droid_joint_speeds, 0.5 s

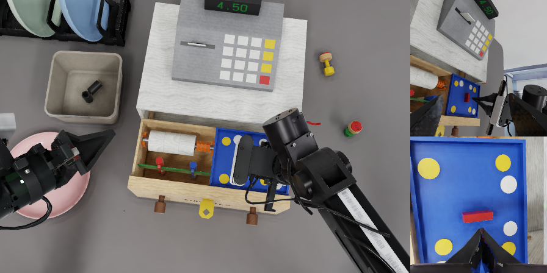R joints 29 94 85 -58 -5 -54, 335 -111 155, 26 21 -94, 96 -13 24, 0. L joints -10 64 78 -45 32 -52, 302 160 343, 63 -63 -47, 7 -55 83, 62. Camera 160 5 907, 28 0 -96, 6 -100 2

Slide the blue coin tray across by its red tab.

[-0.03, -0.04, -0.16, 0.13, -0.03, -0.02, 1.00, 0.02, 0.01, 0.04, -0.03, 0.02, 0.01, 0.27]
